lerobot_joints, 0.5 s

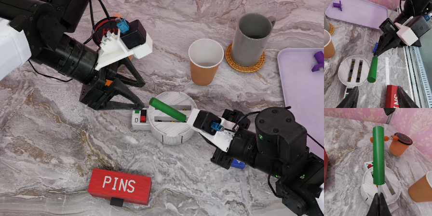R joints 39 73 21 30 -15 -26, 252 -50 131, 54 75 -38, 84 -45 31, 3. L joints -20 98 86 -67 52 56, 276 61 222, -16 -77 -62, -96 -2 27, 55. Camera -5 1 723, 45 2 -89, 1 -100 -2
{"right_j1.pos": 39.4, "right_j2.pos": 73.3, "right_j3.pos": 20.6, "right_j4.pos": 30.0, "right_j5.pos": -15.3, "right_j6.pos": -25.8, "right_grip.pos": 3, "left_j1.pos": -20.2, "left_j2.pos": 98.5, "left_j3.pos": 86.4, "left_j4.pos": -66.9, "left_j5.pos": 51.7, "left_j6.pos": 55.7, "left_grip.pos": 58}

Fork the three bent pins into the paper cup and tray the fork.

{"right_j1.pos": 39.7, "right_j2.pos": 72.7, "right_j3.pos": 21.7, "right_j4.pos": 31.5, "right_j5.pos": -16.7, "right_j6.pos": -26.9, "right_grip.pos": 0, "left_j1.pos": -20.2, "left_j2.pos": 98.5, "left_j3.pos": 86.4, "left_j4.pos": -66.9, "left_j5.pos": 51.7, "left_j6.pos": 55.7, "left_grip.pos": 59}
